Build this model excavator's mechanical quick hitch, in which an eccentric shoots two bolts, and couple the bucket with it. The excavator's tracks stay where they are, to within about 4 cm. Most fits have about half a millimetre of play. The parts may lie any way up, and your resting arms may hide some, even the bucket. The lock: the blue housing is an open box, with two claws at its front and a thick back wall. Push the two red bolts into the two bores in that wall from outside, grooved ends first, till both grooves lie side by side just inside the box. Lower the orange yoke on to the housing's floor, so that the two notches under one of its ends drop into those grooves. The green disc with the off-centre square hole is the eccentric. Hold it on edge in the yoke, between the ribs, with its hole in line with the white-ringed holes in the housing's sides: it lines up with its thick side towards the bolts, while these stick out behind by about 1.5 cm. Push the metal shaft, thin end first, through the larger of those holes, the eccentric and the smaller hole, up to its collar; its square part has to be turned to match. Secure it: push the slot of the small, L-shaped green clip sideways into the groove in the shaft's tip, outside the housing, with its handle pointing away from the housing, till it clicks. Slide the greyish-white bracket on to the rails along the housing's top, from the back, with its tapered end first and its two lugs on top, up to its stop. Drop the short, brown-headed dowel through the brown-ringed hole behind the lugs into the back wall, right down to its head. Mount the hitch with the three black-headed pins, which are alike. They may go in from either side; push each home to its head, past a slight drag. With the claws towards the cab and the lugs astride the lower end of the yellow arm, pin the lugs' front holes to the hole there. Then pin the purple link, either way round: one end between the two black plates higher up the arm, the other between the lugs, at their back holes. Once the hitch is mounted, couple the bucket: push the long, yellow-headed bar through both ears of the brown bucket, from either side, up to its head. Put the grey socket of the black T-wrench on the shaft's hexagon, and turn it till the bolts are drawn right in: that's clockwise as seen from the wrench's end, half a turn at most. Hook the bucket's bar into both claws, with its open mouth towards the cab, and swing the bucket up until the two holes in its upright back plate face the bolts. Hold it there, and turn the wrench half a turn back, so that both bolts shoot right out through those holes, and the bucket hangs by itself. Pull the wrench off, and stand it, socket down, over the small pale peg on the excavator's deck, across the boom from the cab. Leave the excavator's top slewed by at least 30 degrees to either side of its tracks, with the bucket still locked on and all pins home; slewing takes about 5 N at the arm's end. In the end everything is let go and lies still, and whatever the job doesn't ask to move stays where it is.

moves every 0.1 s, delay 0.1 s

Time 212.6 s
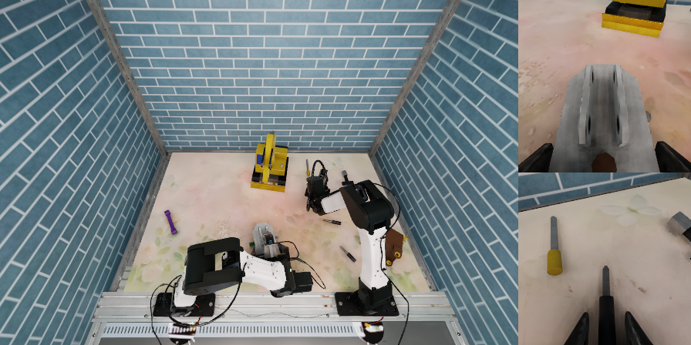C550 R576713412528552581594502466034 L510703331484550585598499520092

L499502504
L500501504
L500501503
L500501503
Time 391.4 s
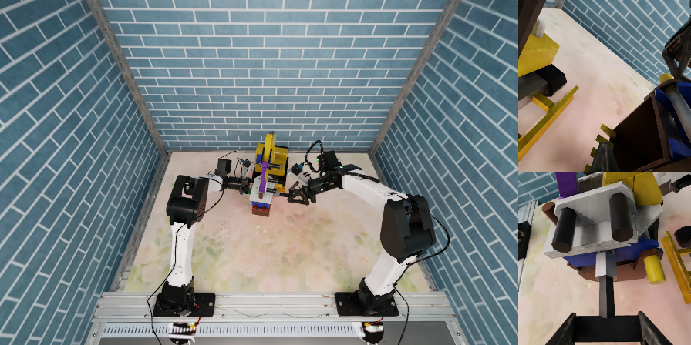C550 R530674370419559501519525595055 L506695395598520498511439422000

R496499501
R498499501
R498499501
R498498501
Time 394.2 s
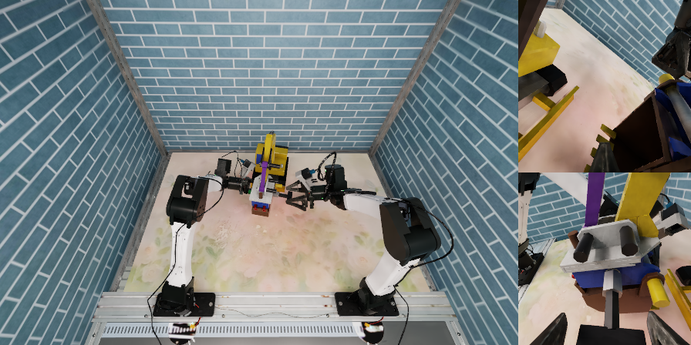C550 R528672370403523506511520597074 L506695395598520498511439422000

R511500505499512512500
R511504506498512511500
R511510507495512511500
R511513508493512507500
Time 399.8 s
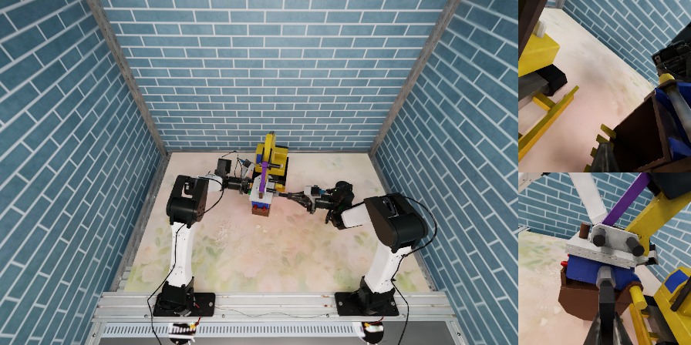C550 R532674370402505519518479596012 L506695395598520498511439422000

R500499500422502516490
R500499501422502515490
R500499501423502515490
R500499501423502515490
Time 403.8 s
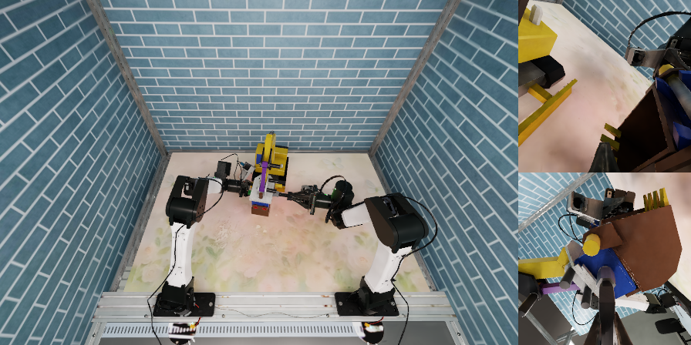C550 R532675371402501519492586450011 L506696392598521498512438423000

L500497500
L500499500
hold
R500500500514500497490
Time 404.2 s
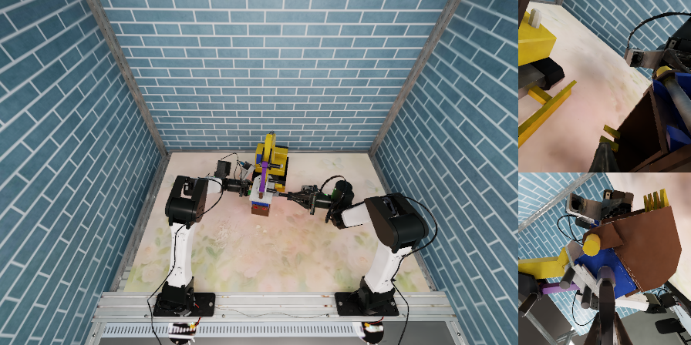C550 R532675371402501519492586450011 L506696392598521498512438422000

R500500500527500495490
R500500500548499490490
R500500500563499487490
R500500500574498485490
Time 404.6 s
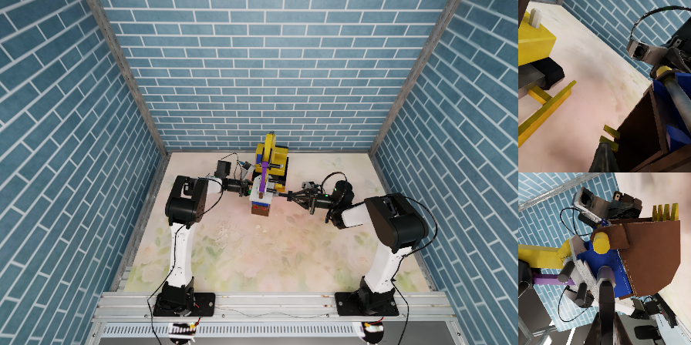C550 R532675371402502518497597474011 L506696392598521498512438422000

R500500500579498484490
R500500501582498484490
R500500501583498483490
R500499501584498483490
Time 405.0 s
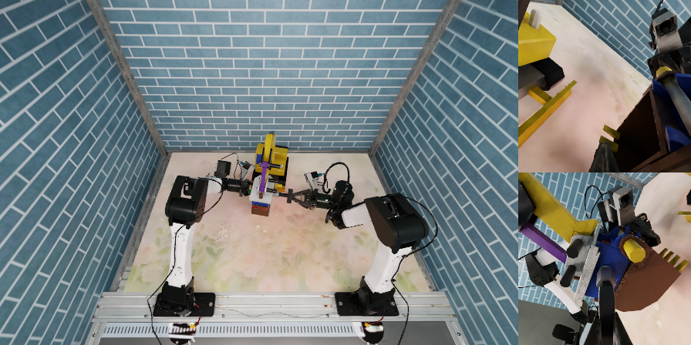C550 R532675371402503517511589545011 L506696393598521498512438422000

R500499500585498483490
R500499501585498483490
R500499500585498483490
R500499500575498485490
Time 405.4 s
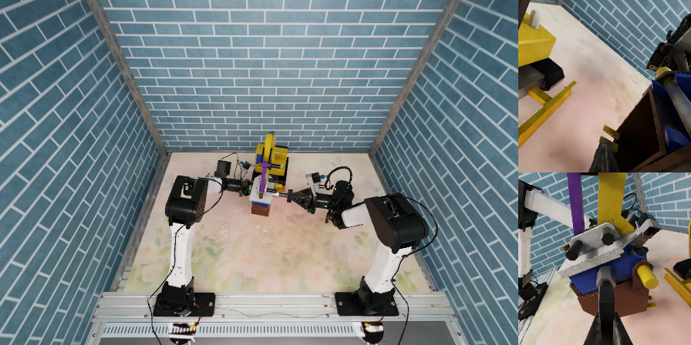C550 R532674370402505518519528594011 L506696393598521498512438422000

R500499500566498487490
R500499500545499491490
R500499501528499495490
R500499500514500497490
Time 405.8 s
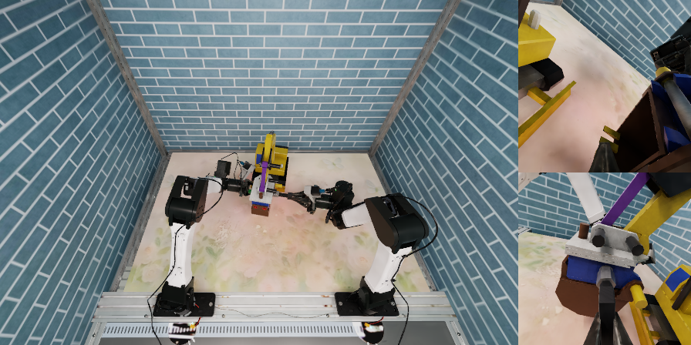C550 R532674370402506519517469594012 L506696392598521498512438422000

R500499500508500499490
R500499500504500500490
R500499500508500499490
R500499501514500498490
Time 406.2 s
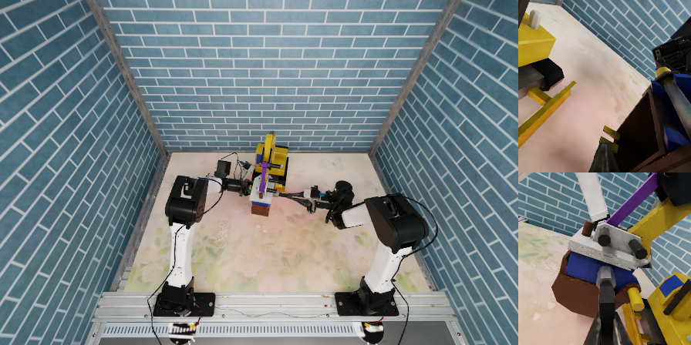C550 R532674370402506519516461591012 L506696393598521498512438422000

R500499501519499497490
R500499501521499496490
R500499501516500497490
R499499500510500498490
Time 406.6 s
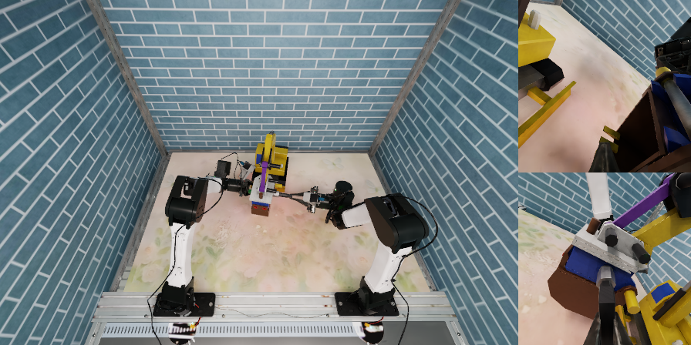C550 R532674370402506520514446583012 L506696393598521498512438422000

R499499500505500499490
hold
hold
R500499501514499498490
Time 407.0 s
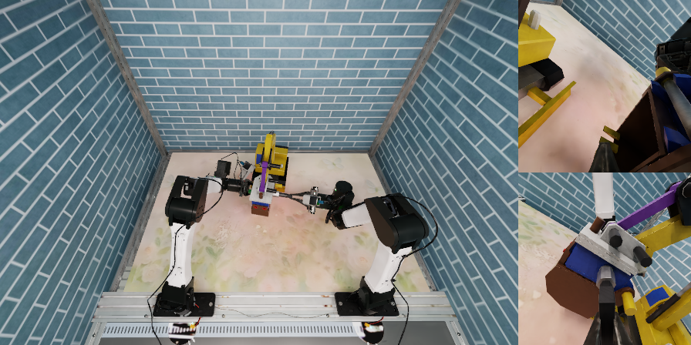C550 R532674370402506520513440579012 L506696393598521498512438422000

R500499500527499495490
R500499500547499491490
R500499501562498488490
R500499501564498487490
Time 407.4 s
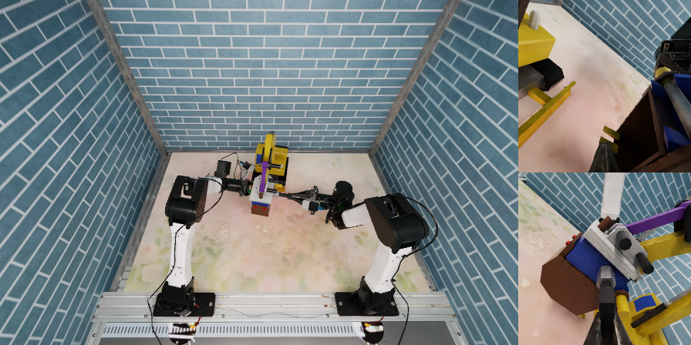C550 R532675369402506521508421560012 L506696393598521498512438422000

R500499500560498488490
R499499500542498492490
R499499500525499495490
R499500500513499498490
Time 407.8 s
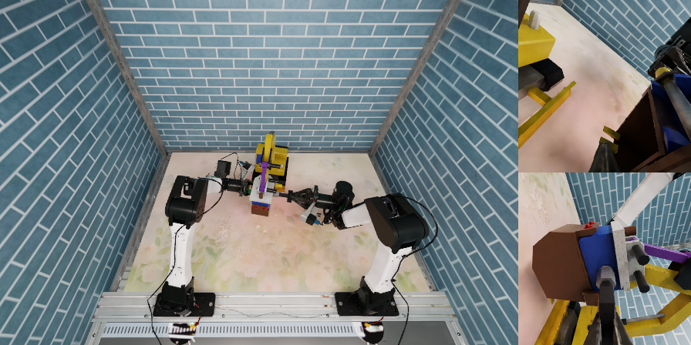C550 R532675369403505522498401514011 L506695393598521498512438422000

R500500500507499499490
R500500501504500499490
R500500500503500499490
hold
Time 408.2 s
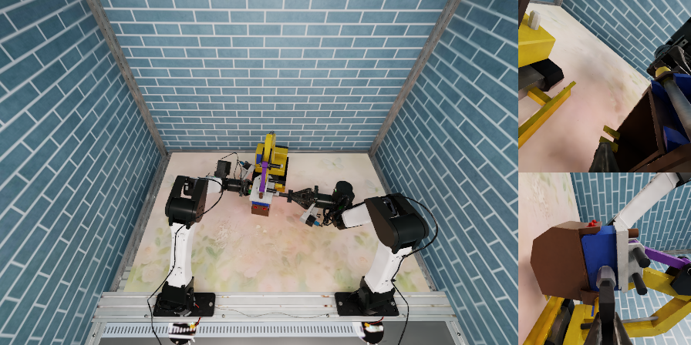C550 R532675369403505522497400507011 L506695393598521498512438422000

hold
hold
hold
L495502501
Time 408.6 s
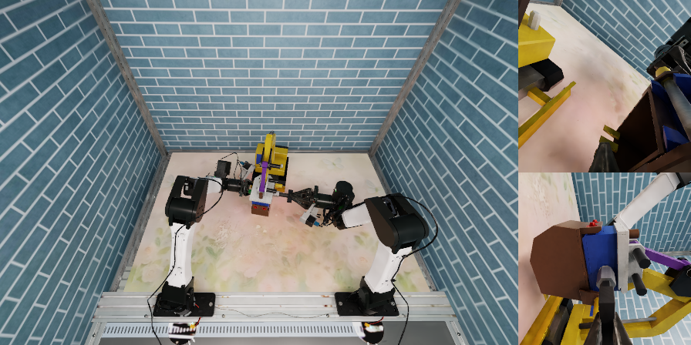C550 R532675369403505522496400505011 L506695393598521498511438422000

L490503502498501500500
L483503503
L477505502496501500500
L467512503495500501500
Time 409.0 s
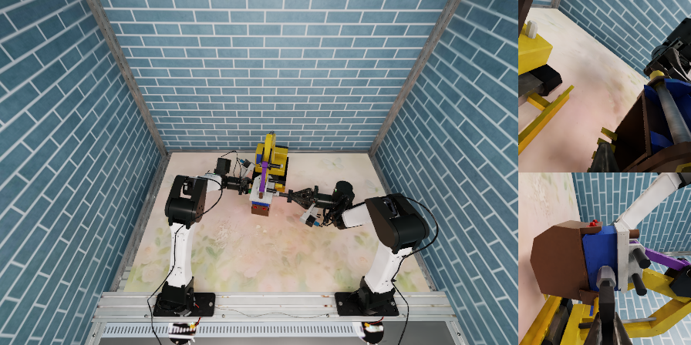C550 R532675369403505522496400505011 L505693393598520497509440420000

L461518503494499502500
R499501501 L460522502493495506500
R498500501 L460525498491492510500
R495500501500502501490 L463524491489488515500
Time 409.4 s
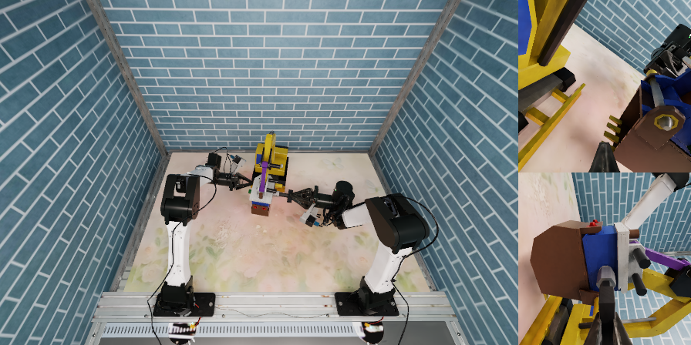C550 R532675369403505522496400505011 L494691397598521500512442420000

R493500502500505501490 L464520486489485520500
R486500501500508501490 L464512480489482523500
R480500501500510501490 L463504481490481524500
R477500501500512501490 L461504481491479525500
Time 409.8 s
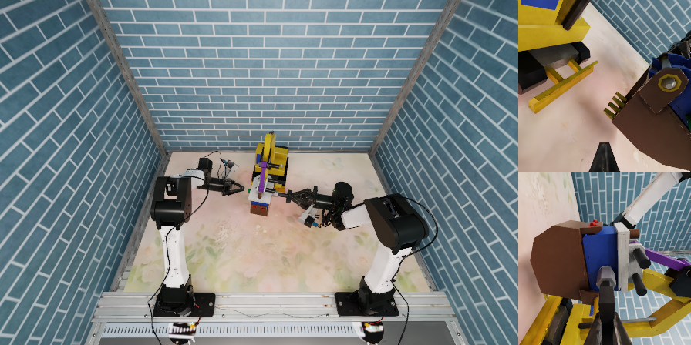C550 R530675369403505525496400505011 L485694392593536508530438428000

R477499501499513501490 L459509481489479525500
R477499502499513501490 L458513478487478526500
R477499502499513501490 L457514478487477526500
R477499503499513501490 L456514474486477526500
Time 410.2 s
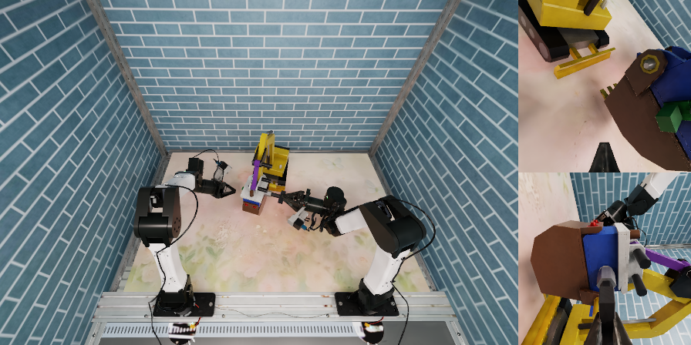C550 R523675368406505534497400504011 L476690385581555522554444437000

R477500503499513501490 L455513473486477525500
R478500504499513501490 L454513473485477525500
R478500504499513501490 L454514471485477525500
R478500505499513501490 L455514470485477525500
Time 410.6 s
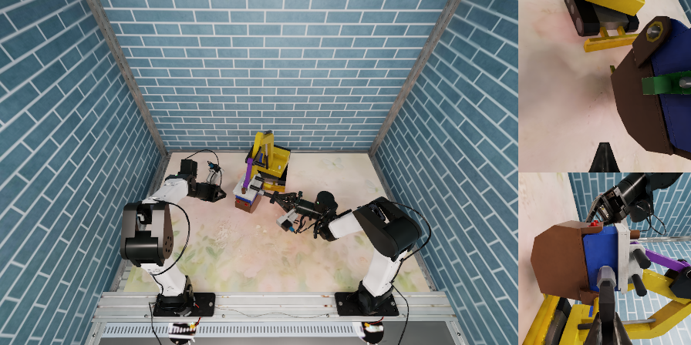C550 R516675368410505544497400504011 L466688378563571531575455452000

R478500506498513501490 L456513469486478525500
R477500507498512502490 L457511469486478525500
R476500508499512502490 L457510469487478524500
R476501509499512502490 L457510468487478524500
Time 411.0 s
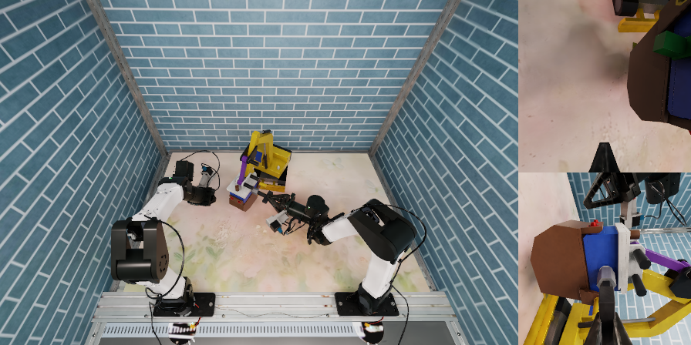C550 R509675368416505553497400505011 L456686372541584536590469469000

R476500509499512502490 L457510467487478524500
R477500510499512502490 L459509468487479523500
R477501510499512502490 L462509470488480522500
R483501509499509502490 L470510476489484517500
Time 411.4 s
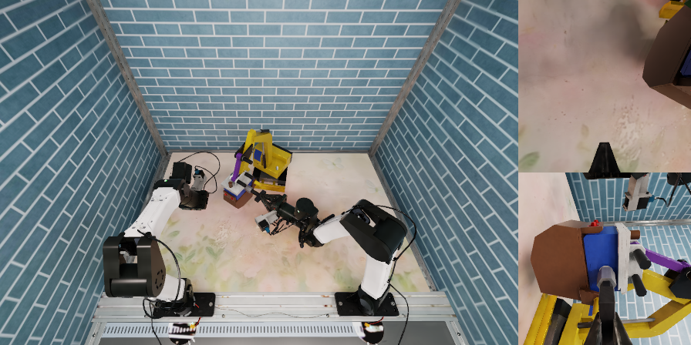C550 R502675370421505562497400505011 L447684365519592536598485487000

R484501509499509502490 L476510480491488514500
R485501509499509502490 L481510484492491511500
R485501509499508502490 L484509487494493509500
R486501508499507502490 L487508489495494507500
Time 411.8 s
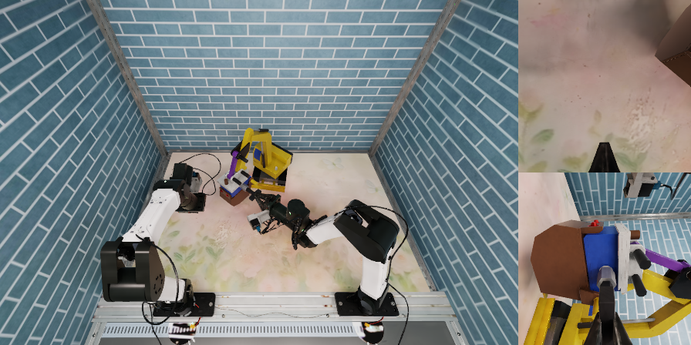C550 R497675371426505567497400505011 L443684362508594533600494495000

R488500508499506502490 L488508491495495506500
R488501507499506502490 L489509491495495505500
R488500507499506502490 L490509491495496505500
R491501506499505502490 L490509492496496505500
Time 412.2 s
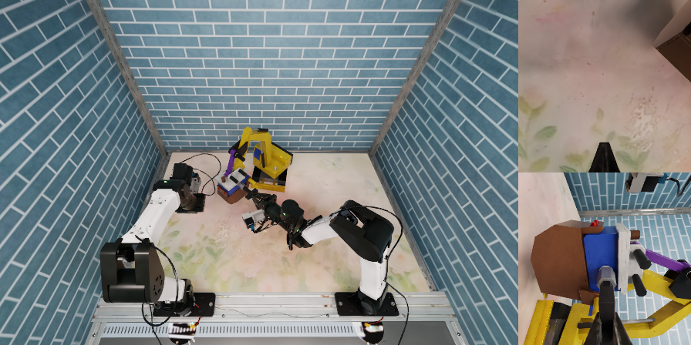C550 R494675372429505571497400505011 L442684361506595532600495497000

R491500506499504502490 L491508493496497504500
R490500505500503503490 L494506495497497503500
R491500504500503503490 L496503498498498502500
R492500504500502503490 L498502499
